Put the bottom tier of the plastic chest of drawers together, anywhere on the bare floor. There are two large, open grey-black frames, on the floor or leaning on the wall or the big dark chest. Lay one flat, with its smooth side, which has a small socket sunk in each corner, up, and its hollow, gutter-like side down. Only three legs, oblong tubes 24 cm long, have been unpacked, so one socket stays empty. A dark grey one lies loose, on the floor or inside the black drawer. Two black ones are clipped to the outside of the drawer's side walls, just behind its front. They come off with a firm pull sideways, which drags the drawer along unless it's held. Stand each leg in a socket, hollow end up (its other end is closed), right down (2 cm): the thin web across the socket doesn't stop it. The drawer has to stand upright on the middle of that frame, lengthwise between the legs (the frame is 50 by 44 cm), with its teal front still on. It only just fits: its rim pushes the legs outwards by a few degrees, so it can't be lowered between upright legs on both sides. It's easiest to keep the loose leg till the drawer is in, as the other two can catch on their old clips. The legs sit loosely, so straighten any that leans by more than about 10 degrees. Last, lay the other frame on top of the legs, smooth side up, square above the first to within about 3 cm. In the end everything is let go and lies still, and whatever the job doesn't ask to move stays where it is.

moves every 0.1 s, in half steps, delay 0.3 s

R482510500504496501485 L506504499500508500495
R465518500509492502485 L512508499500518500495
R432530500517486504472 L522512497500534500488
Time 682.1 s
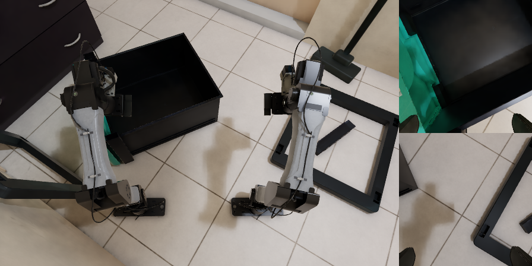C563 R570674362501587550600498501092 L433676361500588547600500500092

R413534496526484506478 L532516496501546498491
R393544490529482510464 L542518496503560497484
R389552489529484512474 L546518493505568497487
R387560492528484512466 L548516493507574496483
R391564493528486512477 L550516492507576496489
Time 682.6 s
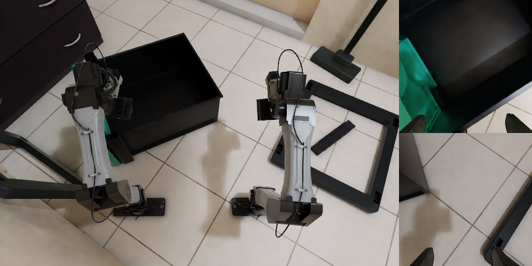C563 R552682363490577563599499517037 L437679361511589543597499478070

R394564496527488510489 L552520492505578497489
R397564498527488510500 L552524494505578497494
R400566505527490508500 L552528494505578495500
R404568511524492507500 L552528494505578495500
R421566523519496504500 L550526494507572494500
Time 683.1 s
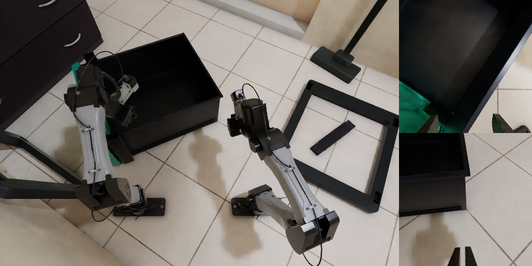C563 R527694363471561574593501535006 L444683360528589537581499442051

R436566534513498501500 L548526495507564494500
R462552540506502499500 L539526493507550494500
R477540540 L534530494504540493500
R486526534 L525530494503526493500
R491518531 L518528500503516493500
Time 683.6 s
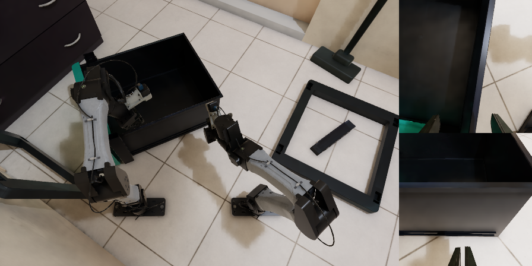C563 R509707369462547579590500543006 L450689359540588524553499415051

R494504520 L515518503503510495500
R499496515 L515506501503508495500
R501486512 L513498501505506495500
R500486510 L513498501505506495500
R500486510 L513498501503506495500
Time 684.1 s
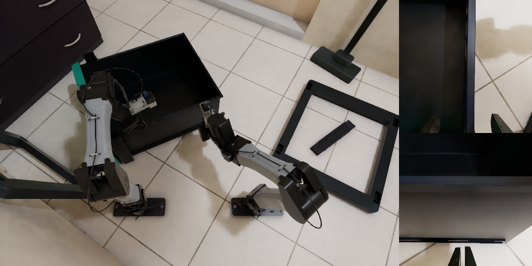C563 R506713372462549578590500543006 L452694358543588520545498411051

R500486510 L512496499503504495500
R502486510 L510496500503504495500
R500488508 L506496501
R499488506 L504498501
R497488505
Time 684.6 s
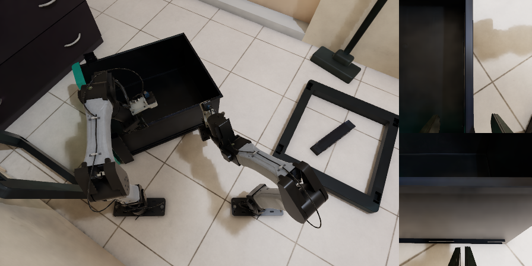C563 R506713373463549579590500543006 L453694358544587519543498410051

R499490504
R499492504
hold
hold
hold
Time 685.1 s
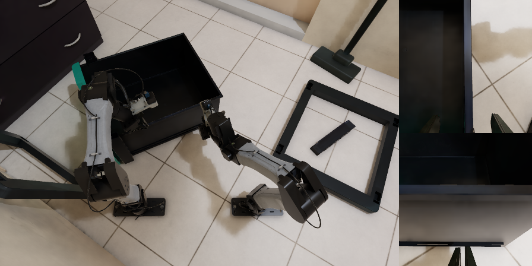C563 R506711374462548580590500543006 L453694358546587520542498409051

hold
R498508511 L500512498
R497518521500502500500 L502526500
R492524529 L501536498
R488526529 L501538498
R490516519 L501538498
R491508506 L501538498
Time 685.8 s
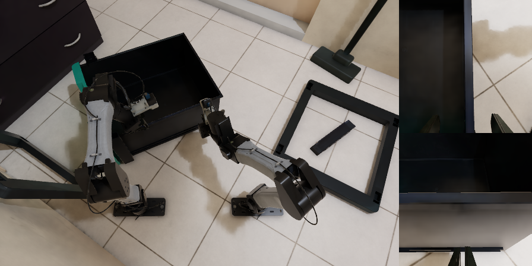C563 R505714378464547581591499541006 L454699358546587520542499409051

R493502497 L501524498
R493500497 L501510496
R493500497
R493500497
R495500497
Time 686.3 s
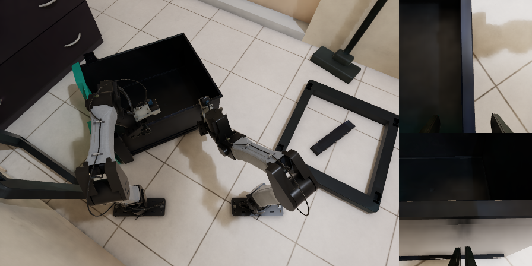C563 R505715380465547581591499540006 L454704358546587520541499409051

R497502497
hold
hold
hold
hold
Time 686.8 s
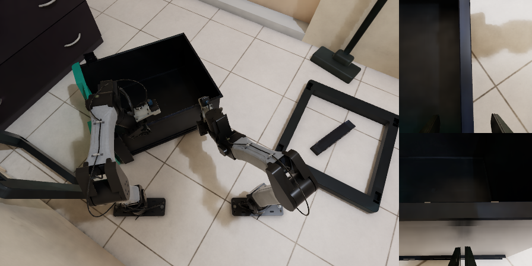C563 R504715380464547580591499541006 L454704358546587520542499409051

L498500500502500500460
L498500500502500500460
L498500500500500500471
L498500500500500500488
L500500500500500500492
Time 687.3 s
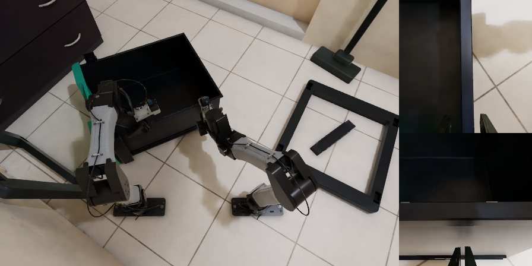C563 R504715380464547580591500542006 L454704358546587520542499409012

L500500500500500500492
L500500500500500500492
R498502511498498499500 L502500501500496500492
R497502521498496499500 L506500501500494500492
R497500531500492498500 L513500503498488499492
R498496535500490500500 L519500504498482499492
R496494542500486502500 L523500503498476499492
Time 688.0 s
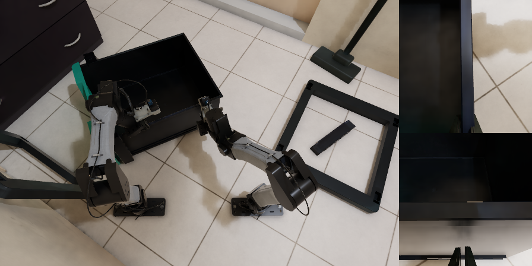C563 R505716381464548580591499542006 L454704358545587521542500409010

R493492547500482502500 L527500502496472499492
R488490554502478501500 L529500501493468497492
R487488559502476501500 L531500501493464497492
R481484560505474503500 L531500501493462497492
R477482561505474503500 L531500501493462496492
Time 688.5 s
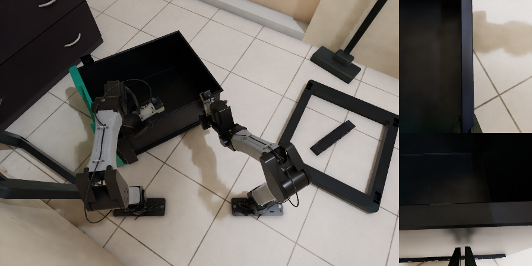C563 R506717389459550576588500547006 L459704361542586528552502415010

R475482559505472503500 L531500503493462496492
R473482558505472503500 L530500505493462496492
R470482556505472503500 L530500507495462497492
R466482555503472503500 L530500507495462497492
R463484554503472503500 L529500510495462497492
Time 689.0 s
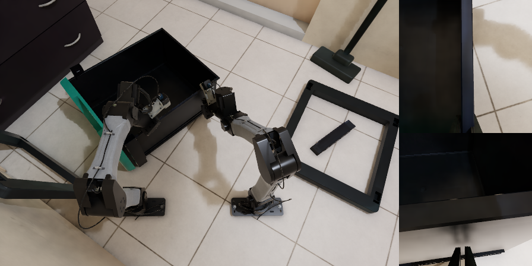C563 R506718401450550571582500558006 L465704363535586536569502428010

R461484552505472505500 L528500512495462495492
R459484551505472505500 L526500516495462495492
R459486551503472503500 L527500520497464497492
R456486549503474503500 L528500524497464497492
R454488548503474503500 L527500527495464497492
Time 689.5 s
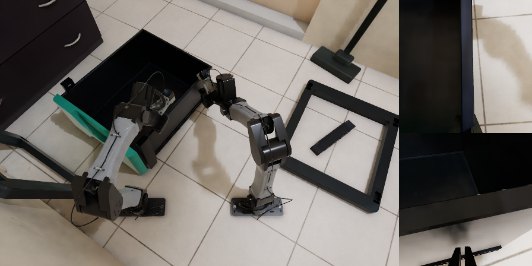C563 R502717413441550563573500568006 L470704366526586543584502445010

R451488545503472503500 L527500528495462497492
R449490543503472503500 L526500531497462497492
R447492535503472505500 L524500531497464497492
R447494529503474505500 L521500530497464497492
R450496522501476504500 L519500528497468497492
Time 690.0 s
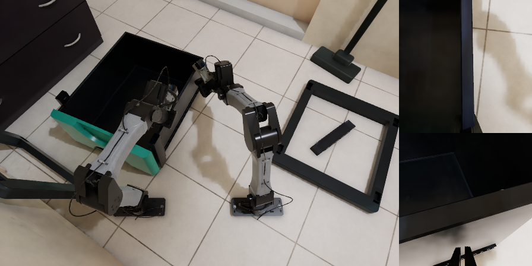C563 R497717425434550556564500576006 L474704371517587547593502463010

R452496515501478504500 L516500525499470496492
R457500508499480504500 L511500520499474496492
R460502503499482504500 L510500518499478496492
R464502496499486502500 L508500515499482496492
R469504491499488502500 L507500513499486496492
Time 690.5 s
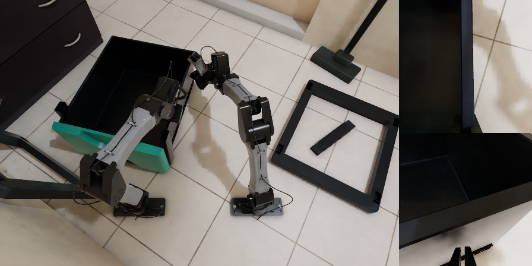C563 R492716432428549550557499582006 L477704375510587549597502477010

R472504488499490502500 L507500511499486496492
R472504488497490503500 L506500509499488496492
R472504488497490503500 L506500509499488496492
R472504488497490503500 L504500509497488497492
R476506487497492503500 L504500507499490496492
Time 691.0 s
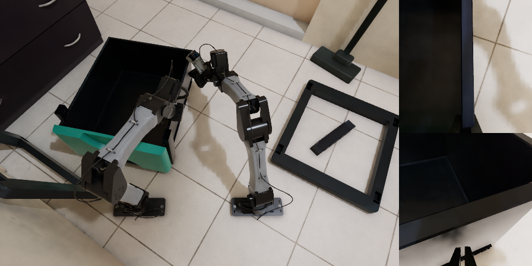C563 R491715433427549549555499583006 L477704375509587549598502480010

R478506487497494503500 L503500505499492496492
R485506489 L502500501499494496492
R488506493 L502500500499496496492
R493506496
R495504497
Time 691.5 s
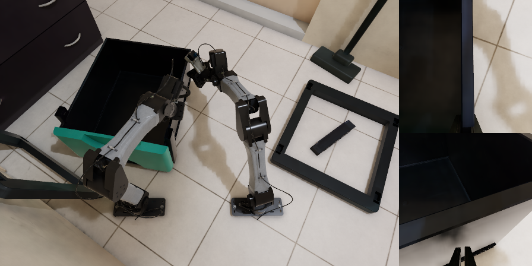C563 R489715432425548546553500585006 L478704376507587550599502483010

R498504499
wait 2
L504500499499500496540
L504500499499500496540
L500500500500502502527
L493500504502506510500
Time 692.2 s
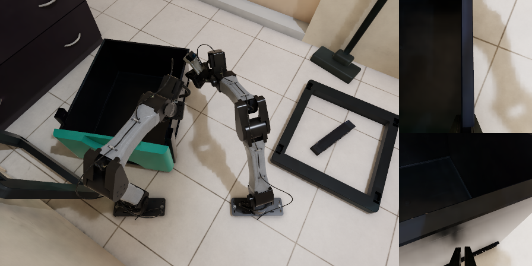C563 R488716432425548545551500586006 L478704376508587549599499486023

L491500504503508512500
L491500504503508512500
L491498504502506510500
R522502497 L493498504502504508500
R541502492 L495498503
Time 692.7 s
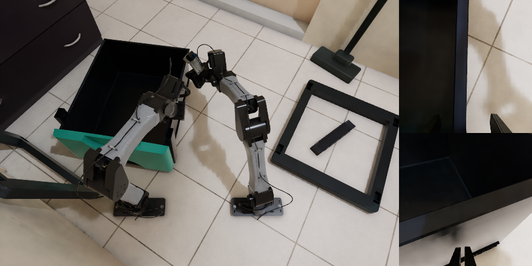C563 R488716432425548545552501586006 L479704376510587548599496487050

R579502485 L496478501
R616492485501504498500 L498460500
R652468482505518497517 L497428505
R674446479505530495516 L496408507
R672442470503540493519 L459414516507500496500
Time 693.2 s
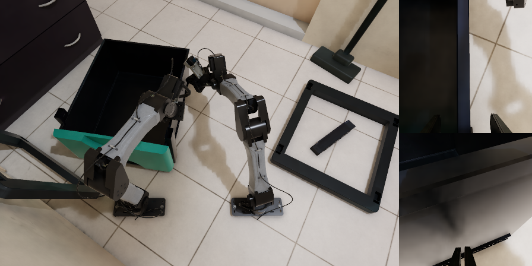C563 R491724427423551539549507587006 L478702376507588547599500485050

R666452465500546492512 L424428524511500495500
R667470460493554489517 L389456524507500496500
R674480461487562489512 L385462519509506496500
R677484458485568487516 L386468515513510493500
R678486454480572486511 L390470514515514492500
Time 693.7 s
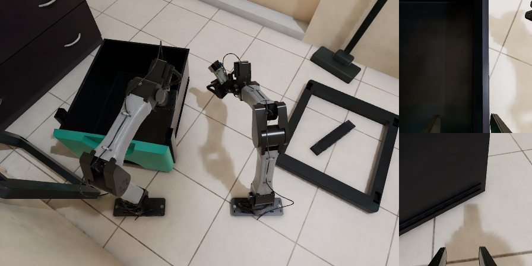C563 R519720419434555550565511575039 L466689380504587550599502488050

R677490450480576484517 L393476517515514492500
R679492447480578484512 L396484521515516494500
R680494443478580485506 L397488524515516494500
R681496441476580485500 L396492531515516494500
R681498439477580483500 L395496533513516493500
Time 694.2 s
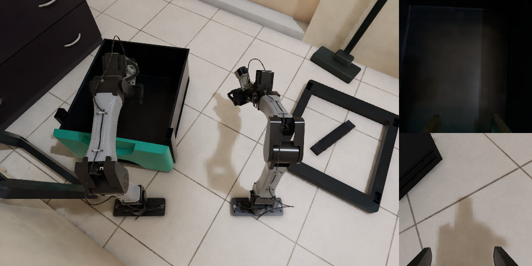C563 R546721409459567561589515543066 L438686383504584554600502491050

R682498434477580483500 L393494534515516494500
R681502430477578481500 L393494534517516494500
R680502428477576481500 L393494534517516494500
R679502431479574480500 L393494534517514494500
R680500435479572480500 L392496532517512494500
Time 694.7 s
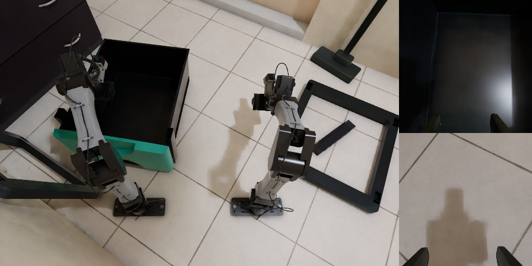C563 R574724398490581558599515497066 L411688389505582557599501489050

R665508451483564481500 L408500526515512494500
R649520462486554483500 L419502523515512494500
R610532478489538486500 L447506519513510493500
R583530497495526487500 L462510515513508493500
R563518506499516486500 L484514510511508493500
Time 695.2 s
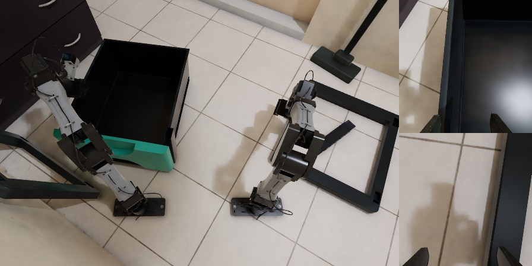C563 R600730388513589544591506460066 L386690395507578562599502487050

R558510503501514487500 L494514508511506493500
R552496496501512487500 L501510506509504494500
R547486491502512489500 L508512500504502491500
R546482487502512489500 L508506498504502491500
R546482487502512489500 L506502499504502491500
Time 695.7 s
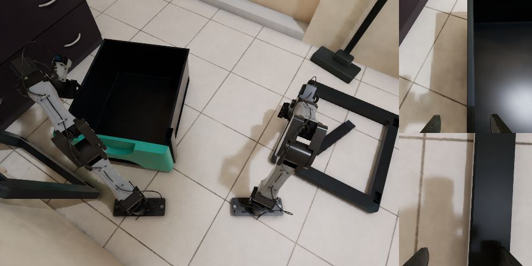C563 R605739390517590540589504454066 L381693397508576565599503484050

R546482487500512490500 L506502499504502493500
R546484485500512490500 L506502499504502493500
R538482489500510490500 L505504497503500493500
R523486494501506494500 L503498497
R512486499 L502494500
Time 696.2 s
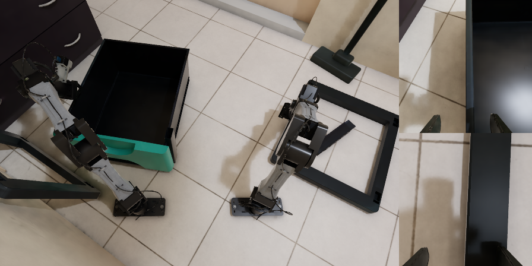C563 R608739390520590540588502452066 L381694397510576565599501483050

R504490501 L500494500
R502492500 L500494500
R500492500 L500494498
R500492500 L500496498
R500494500 L500496498
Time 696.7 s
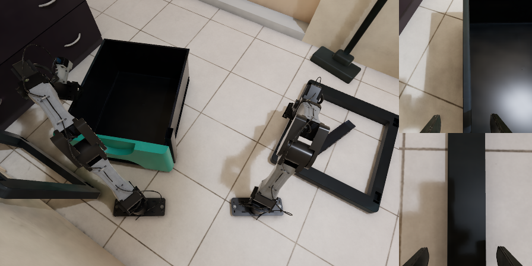C563 R611738389523589539586500450066 L381694397512575565599499483050

R498494500 L500496498
R498494500 L500496498
R498494500 L500496500
R498496500
L500496500
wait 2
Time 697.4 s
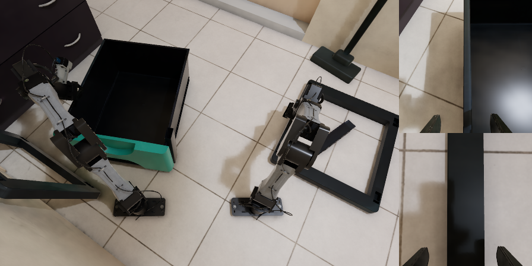C563 R611737389524589540586500449066 L381694397512575565599499483050

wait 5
R504516507
R507530513
R511544520
R513562520
R512572518
R513568520
R510550514
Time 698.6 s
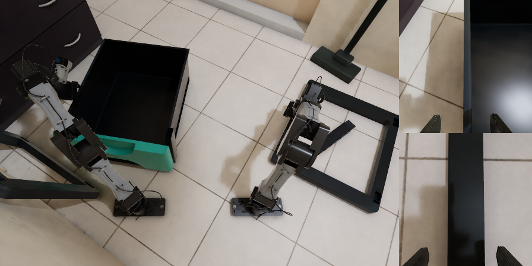C563 R613739391524588541586500449066 L381694396512575565599499484050

R506534507
R505524503
R505522503
R505522505
R505522503
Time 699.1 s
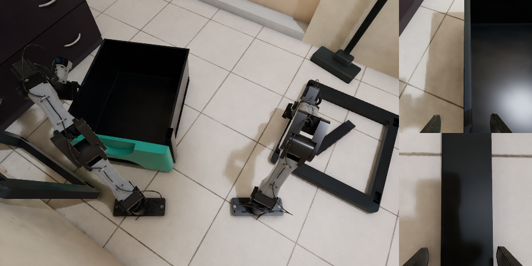C563 R614745393524588540586500449066 L381694396511575565599499484050

R502520501
R500514500
R500506500
hold
hold
hold
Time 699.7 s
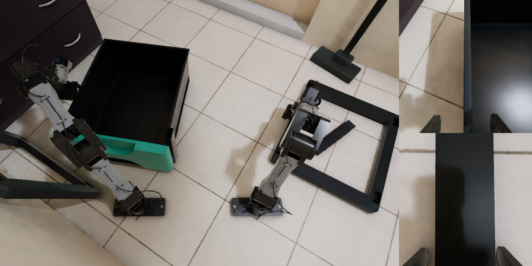C563 R614748394523589539586500449066 L381694396511575565599499484050

R500500500501500498460
R500500500501500498460
R497504497500500500460
R495504497498500500460
R495504497498500500460
R495502497500500500460
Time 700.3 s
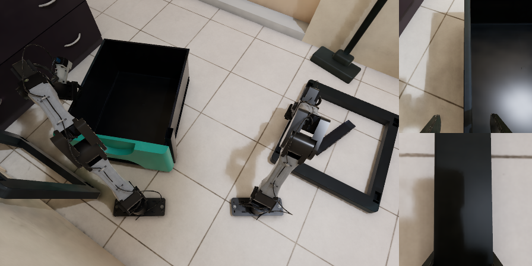C563 R615747394524588540586499449041 L381694396511575565599499484050

R495484497498500499490
R497464497497500497490
R497428497494500493490
R500394498495500489490
R479378507498498484490
R460368524503494479490
R437374536509492475490
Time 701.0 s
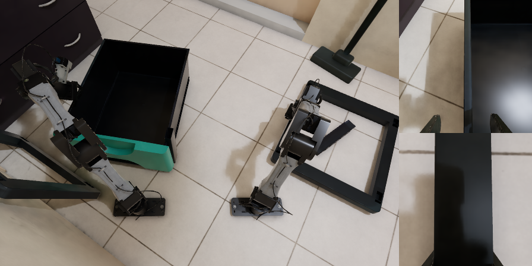C563 R613744391521591535586499449041 L381694396511575565599499484050

R424386536512492474490
R418408528511494477490
R416424520509496479490
R416436518510498481490
R413444514508498482490
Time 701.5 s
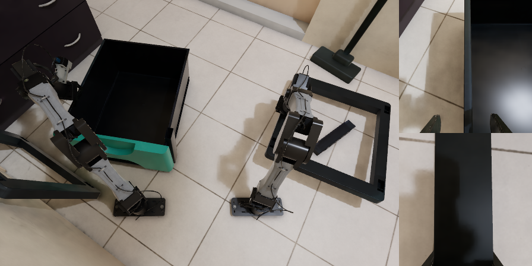C563 R593731396518592535591497459041 L381694396511575565599499484050

R412450511508498484490
R412456511508498484490
R413456513511500485490
R413458513511500485490
R413460516511500485490
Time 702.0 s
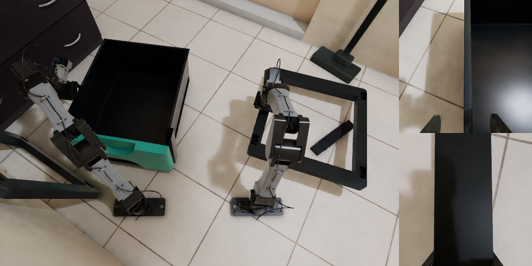C563 R571730399516592537594497467041 L381694396511575565599499484050

R412462521513500485490
R412470527513498485490
R411480525509498486490
R411488525507498488490
R411488525509498487490
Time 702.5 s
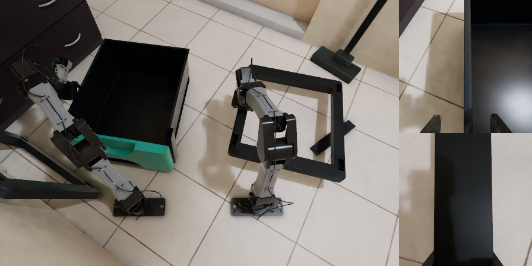C563 R547728401512591540597498475041 L381694396511575565599499484050

R409490526512498489490
R409494526512498489490
R411504525512498489490
R413514525512498489490
R438532523512500491490
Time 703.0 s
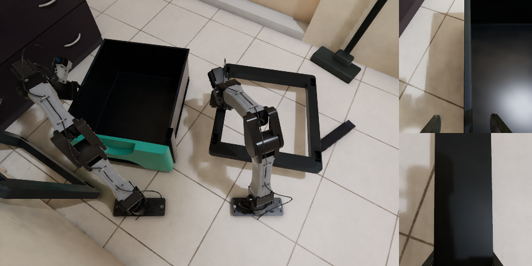C563 R524732403507591541598500483041 L381694396511575565599499484050

R457544525513502493490
R484544520513506493490
R498544511508506492490
R504540499504504491490
R502542491500502492490
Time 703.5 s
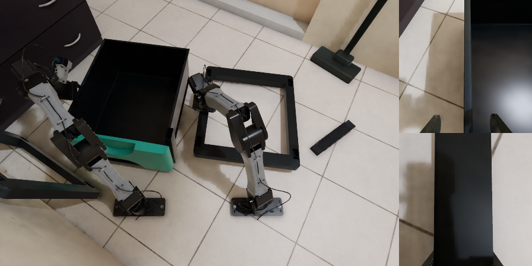C563 R508742407504590544599503486041 L381694396511575565599499484050

R501532487499502494490
R497522488
R496512491
R496512491
R496512491
